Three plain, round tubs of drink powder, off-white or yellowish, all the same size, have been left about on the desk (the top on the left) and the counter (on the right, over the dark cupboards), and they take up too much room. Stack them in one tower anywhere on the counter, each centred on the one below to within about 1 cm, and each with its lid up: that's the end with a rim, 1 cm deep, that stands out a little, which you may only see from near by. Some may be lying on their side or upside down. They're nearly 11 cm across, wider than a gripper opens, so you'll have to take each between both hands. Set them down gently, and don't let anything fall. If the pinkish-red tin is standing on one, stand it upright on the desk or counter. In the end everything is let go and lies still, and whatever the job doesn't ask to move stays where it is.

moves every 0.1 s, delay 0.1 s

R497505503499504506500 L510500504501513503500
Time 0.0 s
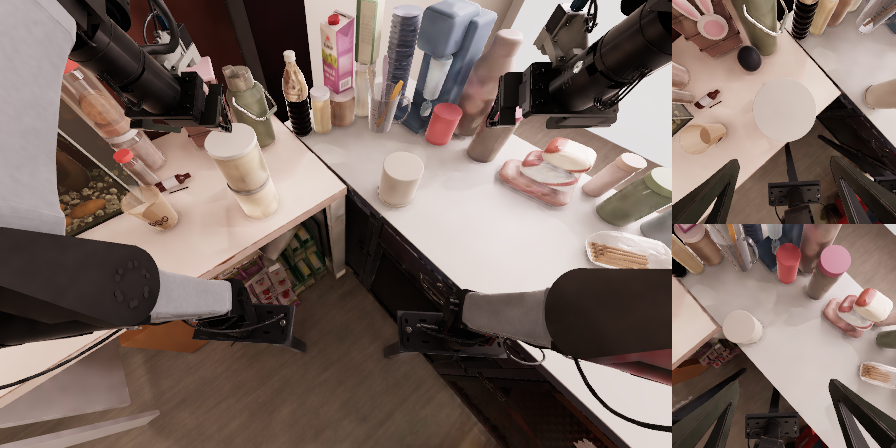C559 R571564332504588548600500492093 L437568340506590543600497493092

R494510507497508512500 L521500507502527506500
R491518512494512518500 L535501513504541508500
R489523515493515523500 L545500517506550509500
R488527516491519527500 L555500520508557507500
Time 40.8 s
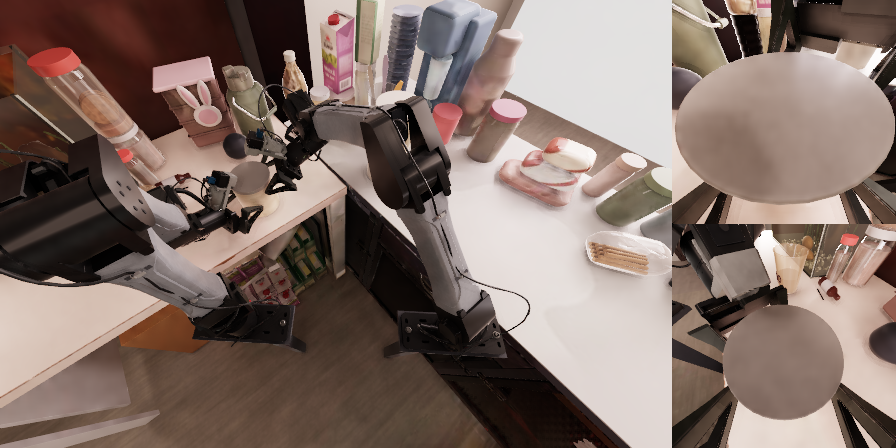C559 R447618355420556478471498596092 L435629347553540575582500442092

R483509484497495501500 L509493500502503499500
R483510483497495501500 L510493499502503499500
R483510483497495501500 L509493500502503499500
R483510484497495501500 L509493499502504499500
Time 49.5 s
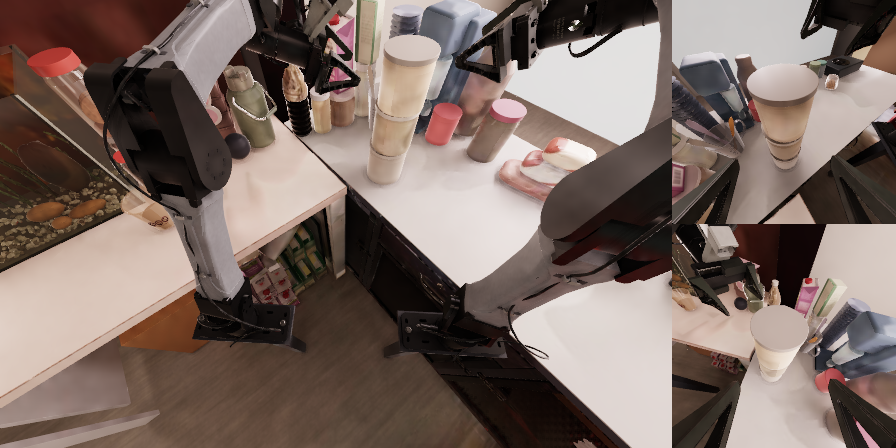C559 R554549362439551561564487576092 L507562376592538510510502400092

L500504501
L500503501
L501503500
L501503500
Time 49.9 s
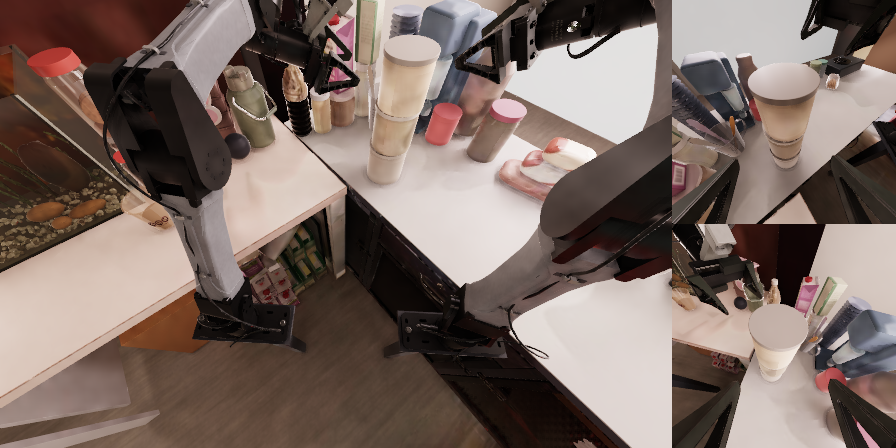C559 R554549363439551561564487576092 L506562376592539510510502401092

L501503500
L501503500
L500503500
L500503500
L501503500
L500503500
L500503500
L500503500
L501503500
L500503500
L500503500
L500503500
L500503500
L500503500
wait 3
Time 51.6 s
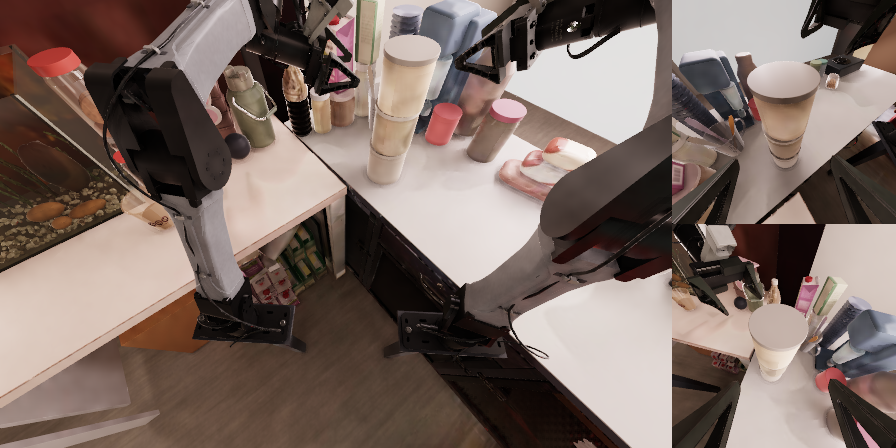C559 R554549363439551561564487576092 L506563376592539510510501401092

done
